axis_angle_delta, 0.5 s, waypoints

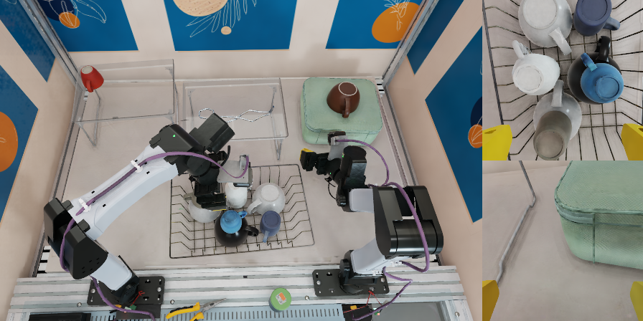R 381 -265 82, 87 25 -42, 19 -97 -17, 93. L 207 36 210, 4 -32 -95, -100 3 -5, 78. Camera -144 2 964, 49 -2 -87, -4 -100 0

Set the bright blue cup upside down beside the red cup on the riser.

right position: 0.0 0.0 0.0
left position: -4.5 -0.3 -3.9; rotation: 0.51 0.25 -0.82 10.5; gripper: 7.9
